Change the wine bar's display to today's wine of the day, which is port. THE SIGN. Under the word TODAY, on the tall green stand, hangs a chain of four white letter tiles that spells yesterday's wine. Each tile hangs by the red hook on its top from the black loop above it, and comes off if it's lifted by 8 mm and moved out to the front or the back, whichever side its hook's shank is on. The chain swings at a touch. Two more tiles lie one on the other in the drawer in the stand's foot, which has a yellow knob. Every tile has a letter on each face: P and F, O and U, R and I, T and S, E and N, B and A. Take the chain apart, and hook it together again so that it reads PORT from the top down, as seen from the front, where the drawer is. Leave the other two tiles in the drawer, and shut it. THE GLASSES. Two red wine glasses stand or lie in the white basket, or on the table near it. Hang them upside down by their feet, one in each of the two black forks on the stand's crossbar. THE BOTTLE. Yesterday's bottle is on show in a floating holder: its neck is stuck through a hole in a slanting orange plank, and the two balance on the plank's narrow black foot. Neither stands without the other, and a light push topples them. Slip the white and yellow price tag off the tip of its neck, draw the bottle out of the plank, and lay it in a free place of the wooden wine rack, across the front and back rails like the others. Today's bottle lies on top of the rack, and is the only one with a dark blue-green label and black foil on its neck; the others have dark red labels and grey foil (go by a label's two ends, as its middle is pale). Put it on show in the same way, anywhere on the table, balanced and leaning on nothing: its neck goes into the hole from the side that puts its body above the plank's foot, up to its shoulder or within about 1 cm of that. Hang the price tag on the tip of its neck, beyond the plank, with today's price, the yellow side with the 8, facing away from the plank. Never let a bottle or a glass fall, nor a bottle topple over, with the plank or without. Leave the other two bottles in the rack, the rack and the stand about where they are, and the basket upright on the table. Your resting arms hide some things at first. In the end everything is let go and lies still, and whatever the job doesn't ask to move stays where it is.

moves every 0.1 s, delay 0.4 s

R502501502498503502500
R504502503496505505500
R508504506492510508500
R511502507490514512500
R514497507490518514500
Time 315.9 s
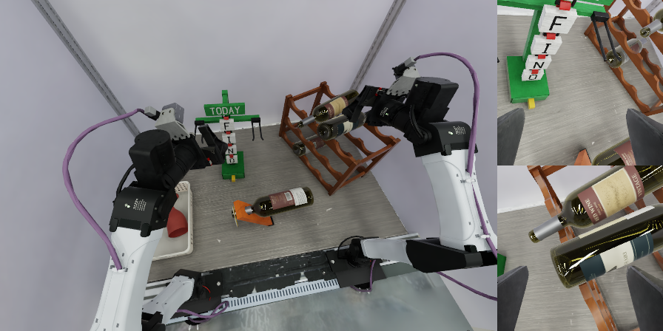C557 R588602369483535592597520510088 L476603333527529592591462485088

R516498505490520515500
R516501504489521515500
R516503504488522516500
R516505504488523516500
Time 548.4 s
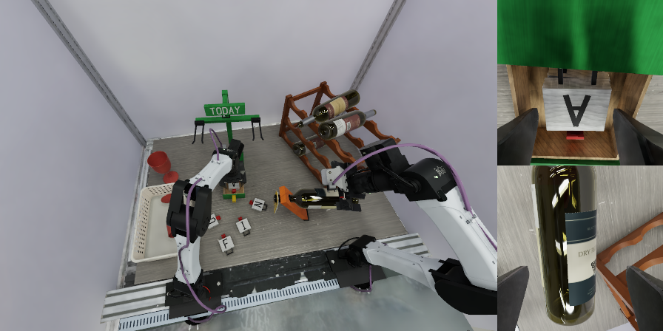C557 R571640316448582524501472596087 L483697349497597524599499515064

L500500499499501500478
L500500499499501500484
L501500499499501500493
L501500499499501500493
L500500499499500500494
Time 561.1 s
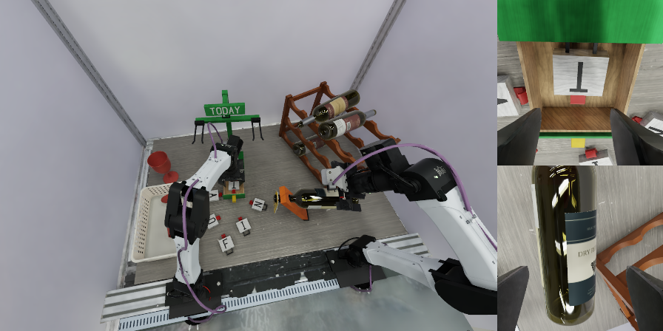C557 R571640316448582524501472596087 L483693346498598520600500507059

L503509506503503499500
L503511505502502500500
L503508505502502500500
L503509505
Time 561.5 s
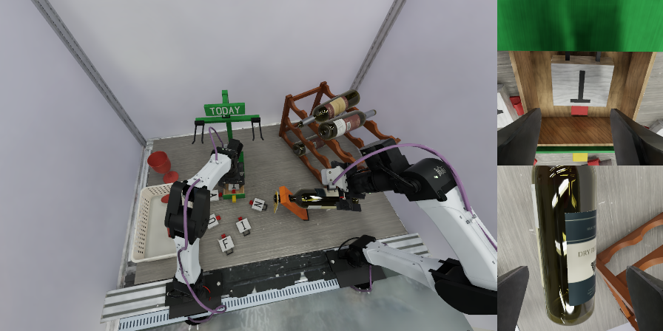C557 R571640316448582524501472596087 L483695347499598522600500507059

L503512503
L503514502
L502512502
L502510503
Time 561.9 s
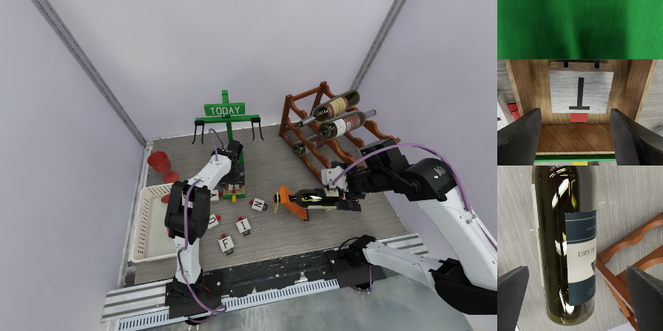C557 R571640316448582524501472596087 L483697348499597523600499506059

L502508503
L502508503
L502508502
L502508502
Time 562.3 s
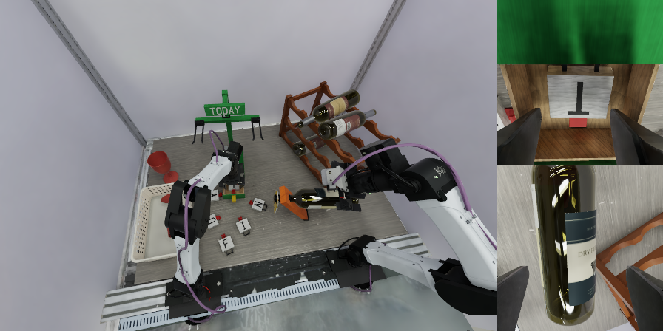C557 R571640316448582524501472596087 L483698348499597524600499506059

L501507501
L501505501
L500503500
hold
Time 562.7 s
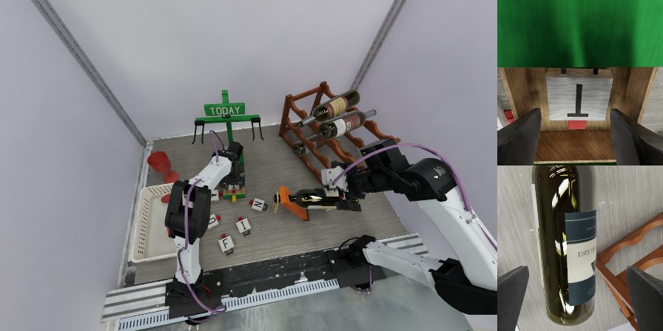C557 R571640316448582524501472596087 L483699348500597524600499506059

hold
hold
hold
L499499500500500500483
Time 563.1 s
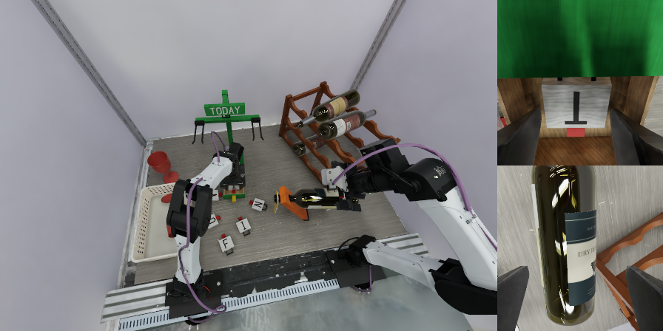C557 R571640316448582524501472596087 L484700348500597524600499505059

L499499500500500500483
L500499500500500500488
L500499500500500500494
L500499500500500500494
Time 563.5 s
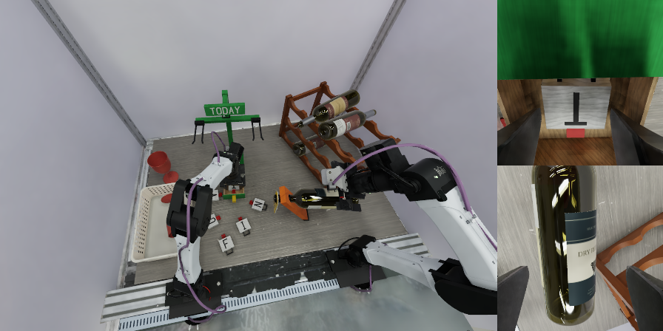C557 R571640316448582524501472596087 L484701348500597524600499504055

L500499500500500500494
L499488499500500500504
L499478499
L499466499
L499455499
L499449501502499499500
L498449497502497499500
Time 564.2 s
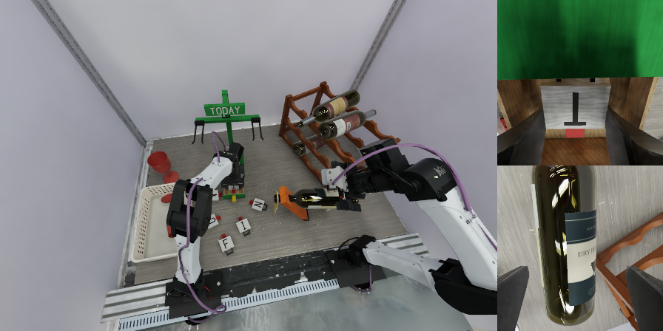C557 R571640316448582524501472596087 L483701348499597523600500504049

L496458486502491499500
L495464478502486499500
L494472468503478499500
L494482459502473499500
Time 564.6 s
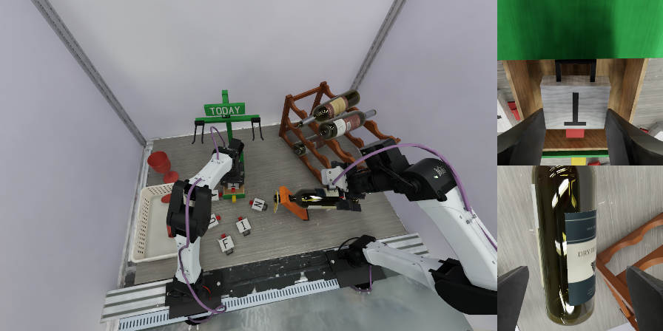C557 R571640316448582524501472596087 L483694348499598521600500504049

L494489454502470500500
L495490456504468500500
L495490460506467499500
L495491462507466499500
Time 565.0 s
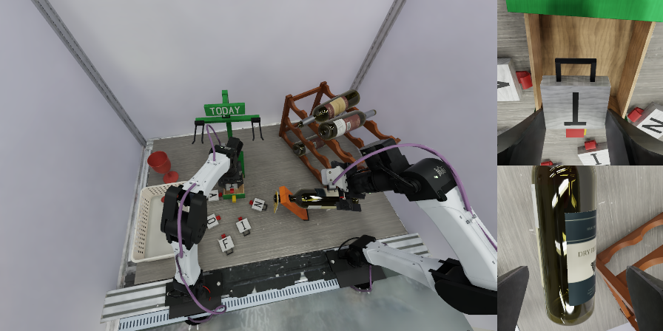C557 R571640316448582524501472596087 L482689339495598520598501517049

L495496467507466498500
L496502471507467498500
L498510479506471497500
L500514486505475497500
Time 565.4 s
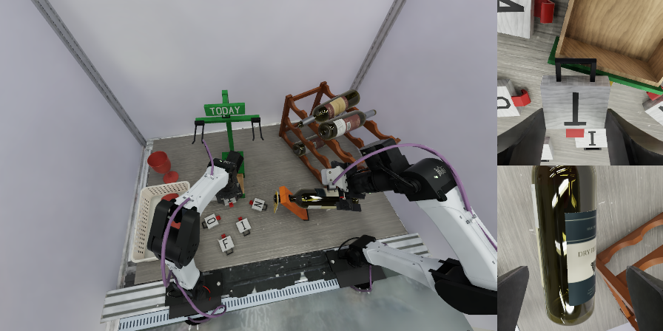C557 R571640316448582524501472596087 L480689323488598516591504542049

L502509496505482497500
L502508503506487498500
L502506506506492498500
L501508506505494499500
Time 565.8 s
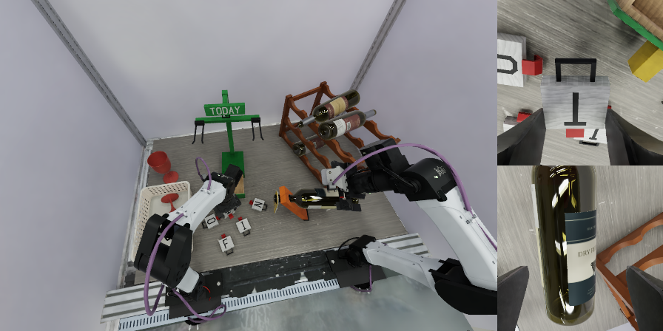C557 R571640316448582524501472596087 L479694313484598513577504563049

L500508504504496500500
L500505504503497500500
L500506503502497500500
L499507502501497500500
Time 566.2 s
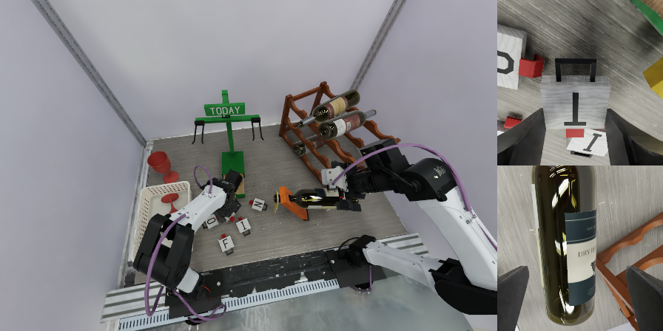C557 R571640316448582524501472596087 L480698313484598514572501569049

L499509501501497501500
L498511500500497501500
L499509500
L499505501
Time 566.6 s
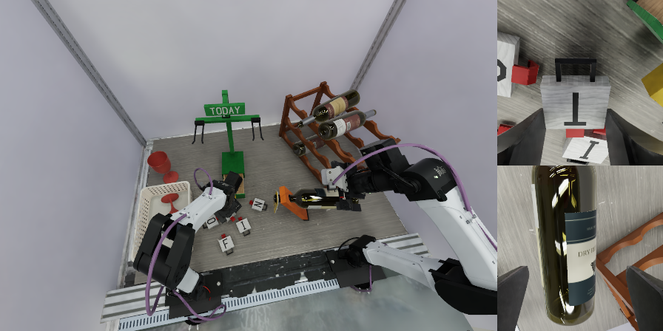C557 R571640316448582524501472596087 L480699314485597517572499570049

L499502501
hold
L498501500
L498501500
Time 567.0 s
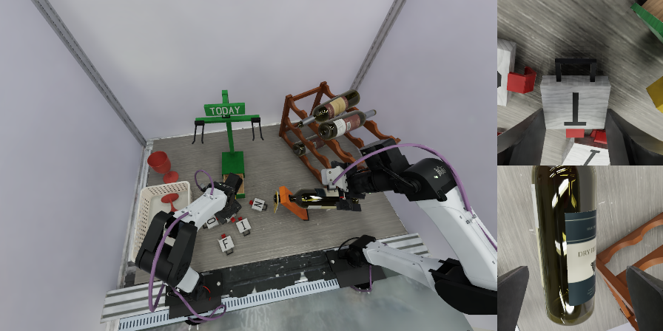C557 R571640316448582524501472596087 L480702314485597516572499570049

L498501500
L498501499
hold
hold
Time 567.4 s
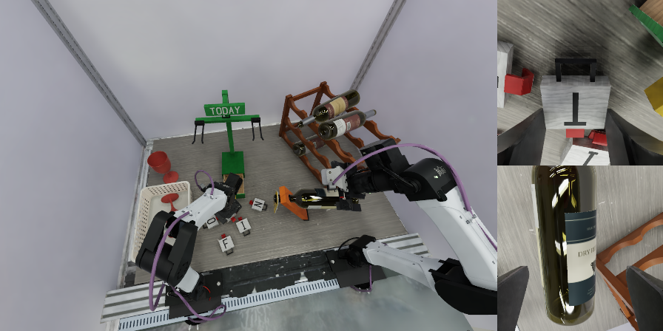C557 R571640316448582524501472596087 L480702314485597517571499570049

hold
L500500499500500500518
L500500499500500500518
L500500499500501500515
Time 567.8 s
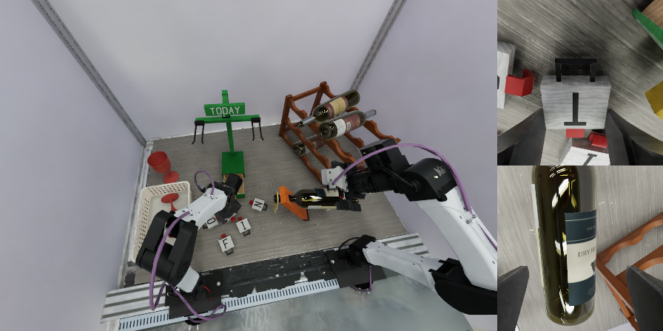C557 R571640316448582524501472596087 L480702314484597517570499572049

hold
hold
hold
hold
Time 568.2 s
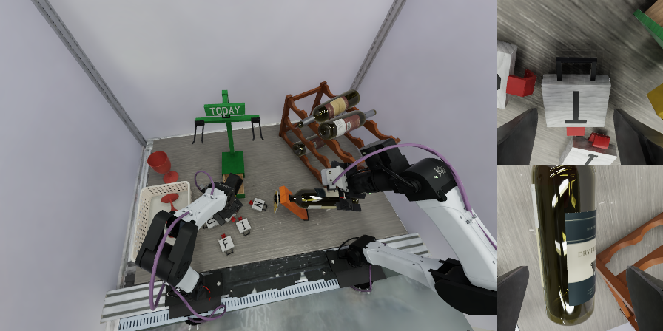C557 R571640316448582524501472596087 L480702314484597517570499572066

L500487500
L500475500
L499466501500502500500
L500456505502505499500
L498458510503511497508
L495464511503517496508
L492474511502523496506
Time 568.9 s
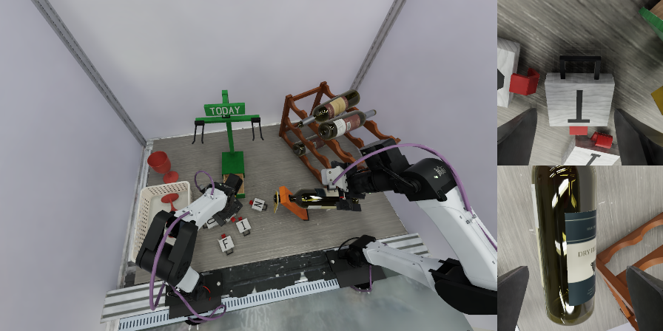C557 R571640316448582524501472596087 L479701312483597514570502572066

L490480513501526495500
L491483515502529494500
L494484519504531492500
L495486522506532491500
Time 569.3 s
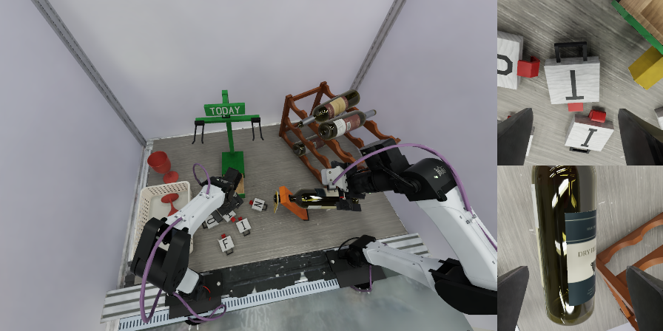C557 R571640316448582524501472596087 L478693315485597518578500563074

L496487525508532491500
L496488525509533491500
L497490525509533491500
L496492524509533491500
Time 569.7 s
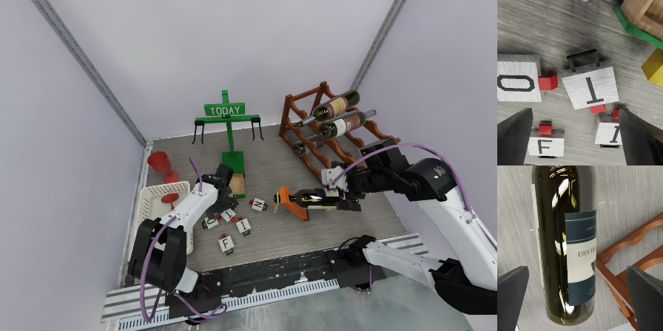C557 R571640316448582524501472596087 L474693315492598516591500542074

L495494524509533491500
L495496524509533491500
L495498523508533491500
L495500523508533491500
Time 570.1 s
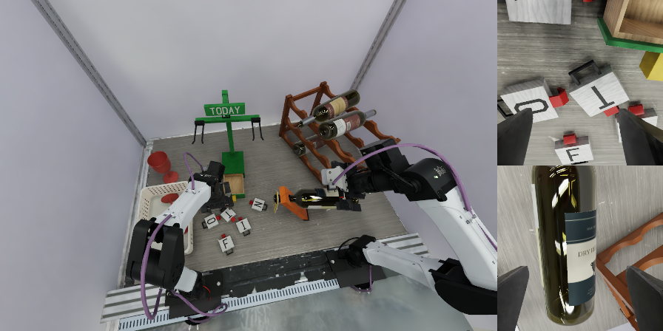C557 R571640316448582524501472596087 L470692319502598520599494516074

L495499523509533491500
L495495525511533490500
L495492526512533490500
L496489527513533489500
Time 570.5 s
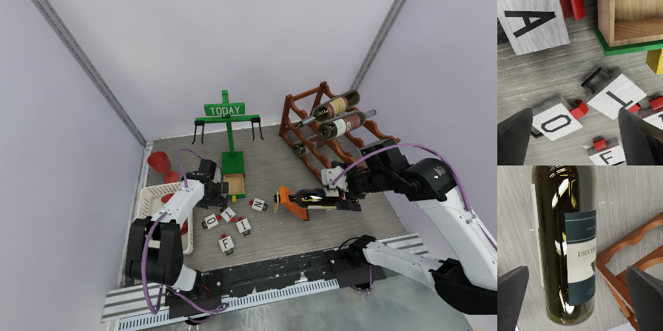C557 R571640316448582524501472596087 L466694321513597520599489489074

L497488526513533489500
L499485523513533489500
L500482521512533490500
L501480518512532490500
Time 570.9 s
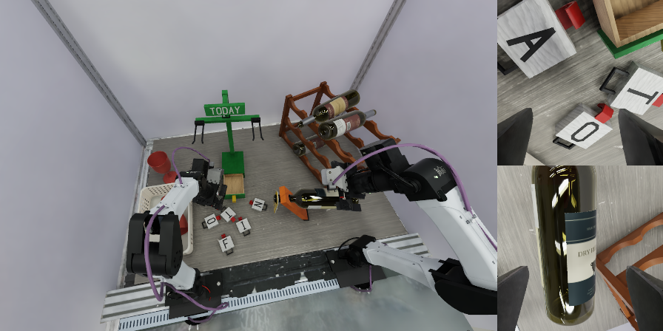C557 R571640316448582524501472596087 L462695324523596519591485462074

L502478517512532490500
L504477514511531490500
L505476512511531490500
L507475512511531489500
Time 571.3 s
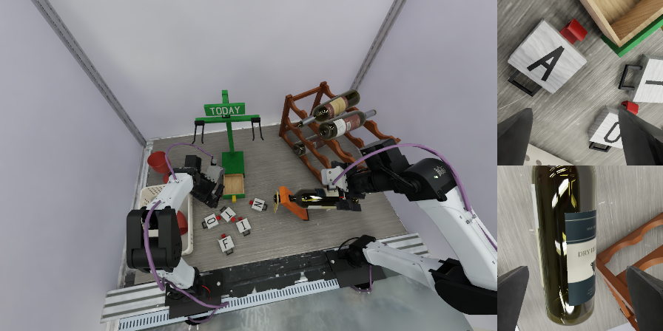C557 R571640316448582524501472596087 L460693329533593519576486437074

L508475510511531489500
L509476509511530489500
L511478508510529489500
L513482507509525489500
